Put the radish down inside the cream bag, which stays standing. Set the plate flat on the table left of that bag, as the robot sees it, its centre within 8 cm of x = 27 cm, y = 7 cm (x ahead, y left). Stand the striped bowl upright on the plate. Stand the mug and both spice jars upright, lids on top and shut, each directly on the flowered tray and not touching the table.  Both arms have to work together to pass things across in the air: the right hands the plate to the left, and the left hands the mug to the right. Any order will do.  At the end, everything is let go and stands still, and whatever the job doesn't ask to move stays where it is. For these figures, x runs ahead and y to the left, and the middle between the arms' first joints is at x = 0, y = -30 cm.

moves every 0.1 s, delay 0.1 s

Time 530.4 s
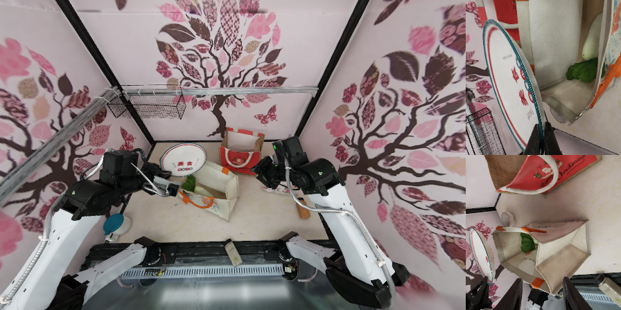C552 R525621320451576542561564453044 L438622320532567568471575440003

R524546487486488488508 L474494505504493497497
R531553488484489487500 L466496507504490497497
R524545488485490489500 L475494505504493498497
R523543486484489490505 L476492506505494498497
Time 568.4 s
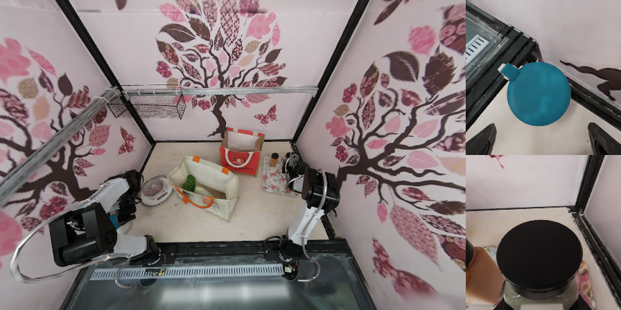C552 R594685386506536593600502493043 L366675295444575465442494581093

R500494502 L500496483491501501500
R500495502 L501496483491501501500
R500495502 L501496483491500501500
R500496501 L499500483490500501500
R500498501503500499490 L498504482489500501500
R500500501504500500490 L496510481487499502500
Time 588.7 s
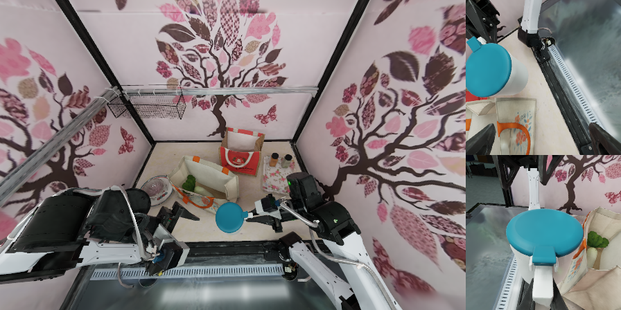C552 R513618277406534495494497600014 L474608260569572498464532412095

R512492533496523503490 L495505501500500505500
R514494536498524502490 L495505501500500505500
R516495537499525501490 L495505501500500505500
R519496539500526501490 L495505501500500505500
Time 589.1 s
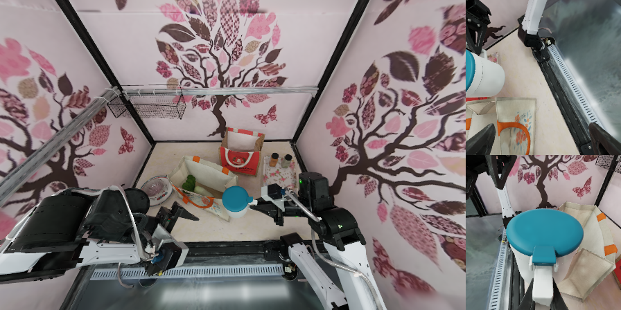C552 R518616288407532518519501598014 L474608260569573498464532412095

R521497540500527501490 L496505501499500505500
R523498540501527500490 L496505501499500505500
R525499539502527500490 L496505501499500505500
R527501539502528500490 L495505500500501505500
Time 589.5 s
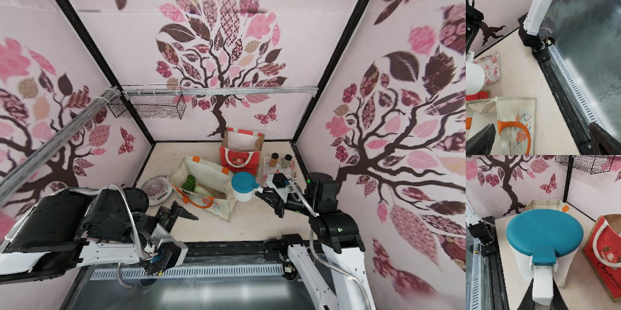C552 R524617299415533542545503589014 L474608260569573498464532412095

R530503540503529500490 L495505500500501505500
R531506540503528500490 L495505500500500505500
R533508541504528500490 L496505500499500505500
R526505532504522500490 L496506501499500505500
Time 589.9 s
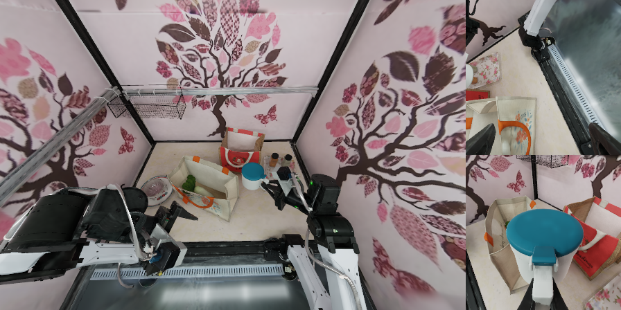C552 R532621310430534563568504574014 L473608260569573498463532413095

R525506531505521500490 L496506501499500505500
R526507532506521499490 L496506501499500505500
R525508530506520499490 L496506500499500505500
R527510531506521499490 L496505500499500505500
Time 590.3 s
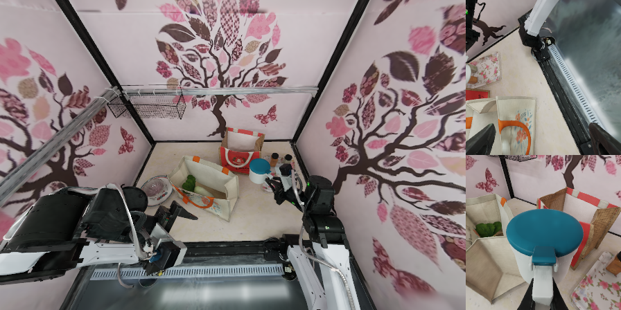C552 R539627319444535575581505559014 L473607260569573498464532412095

R528509532507521499490 L496505500499500504500
R527508532508521498490 L496505500499500504500
R528509532508521498490 L496505500499500505500
R529510533508522498490 L496505500499500505500
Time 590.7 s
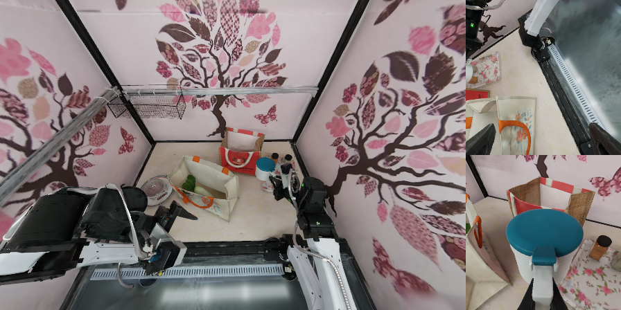C552 R546636326460537584591504542014 L473607260569573498464532412095

R528510532508521499490 L495505500499500504500
R527511532509521499490 L496505500499500505500
R528509532510522499490 L495505500499500505500
R526506531511521499490 L495505500499500505500
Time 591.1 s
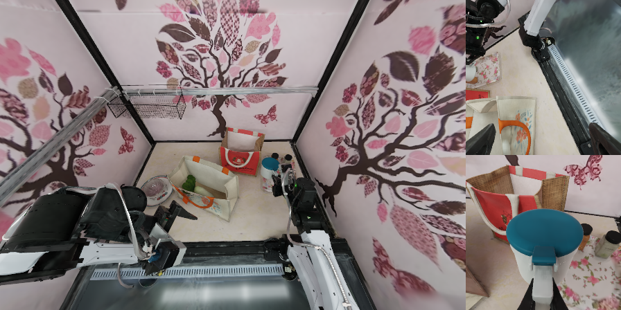C552 R553647334476539589597504524014 L473607260569573498464532412095

R527505531511522499490 L496506500499500505500
R527505531512523499490 L496506500500500505500
R526504528512522499490 L496506500500500505500
R526504526513523499490 L496505501499500505500
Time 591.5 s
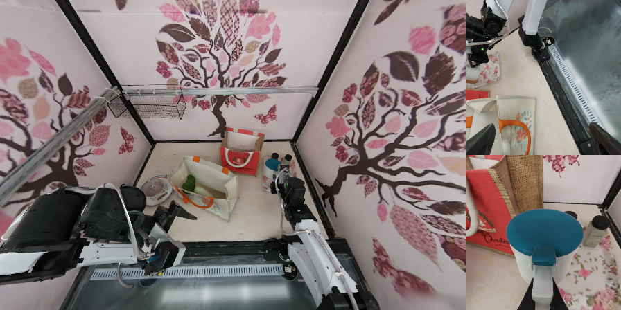C552 R559660342493542590600502506014 L473607260569573498464532412095

R527503526513524499490 L495505502500500504500
R525502524513523499490 L495505501500500504500
R526504522513523499490 L495505500499501505500
R526503520514523499490 L495505500499500505500
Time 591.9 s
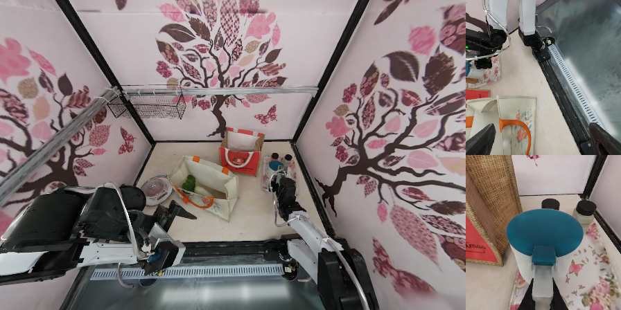C552 R565671347512543590599500487014 L473607260569573498464532412095

R524501518514521499490 L495505500499500505500
R521497515514519499490 L496506500499500505500
R517492513514516500490 L496506500499500505500
R515490511513514500490 L496505500499500505500
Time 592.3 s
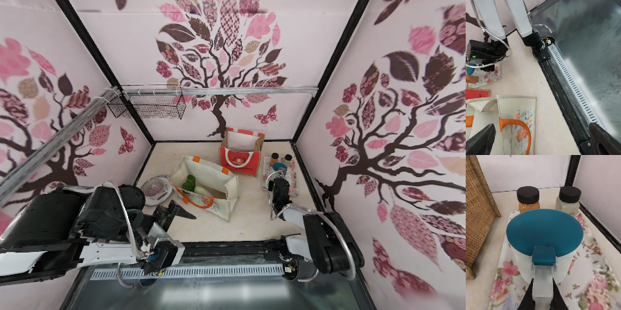C552 R571679350527541587596497471014 L472606260569573498464532412095

R512489509512511500490 L496505500499500505500
R510491507510509500490 L496505500499500504500
R508492506509507500490 L496506500499500505500
R507494505508506499490 L496506500499500505500
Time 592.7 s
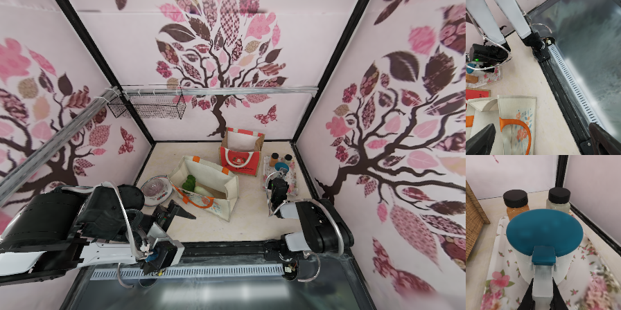C552 R573681352534537586593499463014 L472606260569573498464532412095

R506496504507506499490 L496506500499500505500
R505497503506505499490 L496506500499500505500
R504497502506504499490 L496505500499500504500
R504495502506503499490 L496505500500501504500
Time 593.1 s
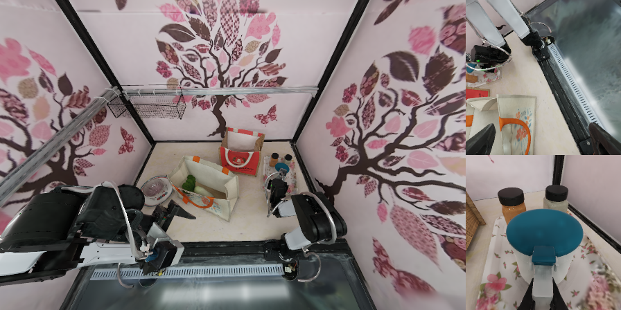C552 R574683353537536586592499461014 L472606260568573498464531412095

R504494502505503499490 L497504500
R504491502505503500490 L498503500
R503491502505502499490 L499502500
R504491502505502499490
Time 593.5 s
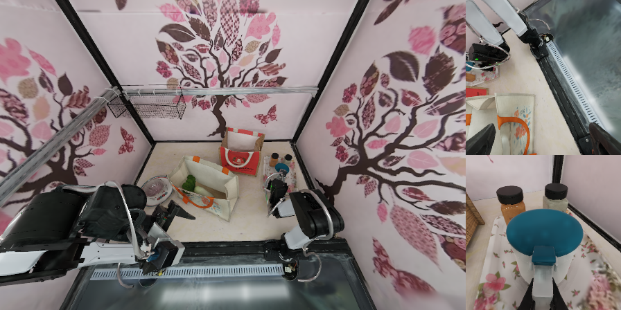C552 R574684353537536586592500461014 L471607260567575498463531412095

R504491502505502499490
R504492502504502499490
R503493502503502499490
R504494502503502499490
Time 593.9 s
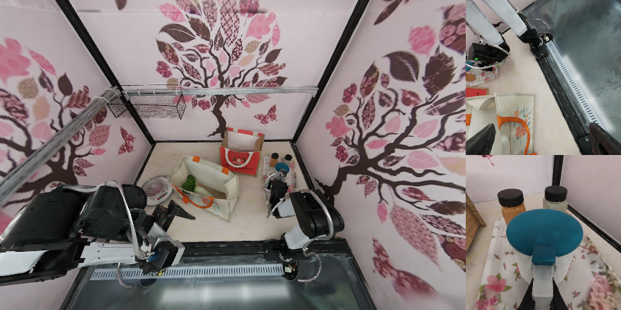C552 R574683353537534586592501461014 L471607260566575497462530413095

R504494502503502499490
R504494502503502499490
R503494502503502499490
R503494502503502499490
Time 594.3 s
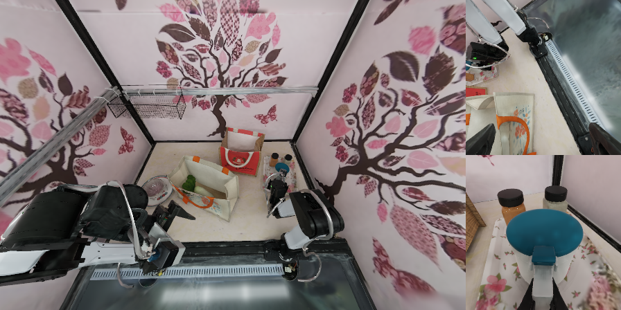C552 R574683353537534586592501461014 L471608260566575497462530413095

R503494501503502499490
R504494501503502499490
R504495501503502499490
R504495501502502499490
R503496501502502499490
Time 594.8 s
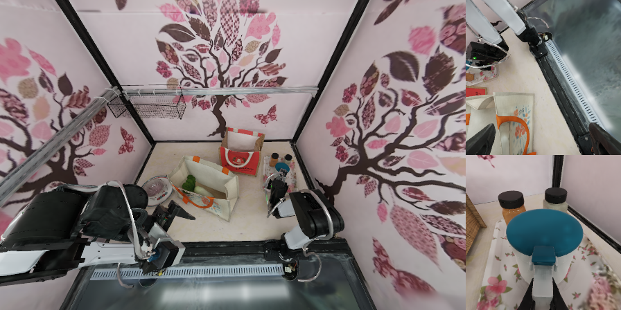C552 R574683353537534587592501461014 L471608260565576497462530413095

R503496501502502499490
R503496501502502499490
R504496501502502499490
R504496501502502499490
R504496501502502499490
R503496501502502499490
R503496501502502499490
R503496501
R503497500
R503497500
R502500501502505498490
R501503502503507498490
